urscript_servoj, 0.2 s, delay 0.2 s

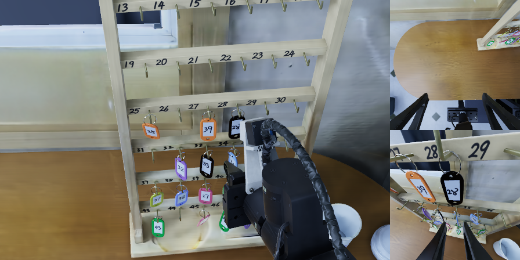R joints 20 89 69 -2 2 5, 460 -65 278, 88 29 -37, 29 -96 -7, 30. L joints 14 77 99 -84 6 12, 272 278 321, 48 1 -88, 1 -100 -1, 93. Camera -4 4 949, 62 -1 -78, 0 -100 1
servoj([0.3536, 1.5473, 1.2058, -0.0436, 0.0313, 0.0864]) # right
rq_move(172) # right
servoj([0.2410, 1.3376, 1.7205, -1.4661, 0.1024, 0.2089]) # left
rq_move(0) # left

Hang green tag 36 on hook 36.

servoj([0.3473, 1.4919, 0.7925, 0.5448, 0.1609, 0.0535]) # right
rq_move(171) # right
